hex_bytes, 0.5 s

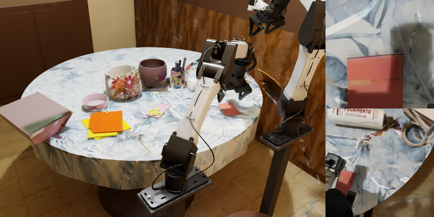R 387 332 1151, -26 90 36, 84 2 55, 92. L 283 588 1071, -5 97 25, 98 -1 22, 92. Camera 638, 0 51 86, 100 0 0

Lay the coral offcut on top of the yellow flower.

8008008008008008000007C38078CE7FF808805000
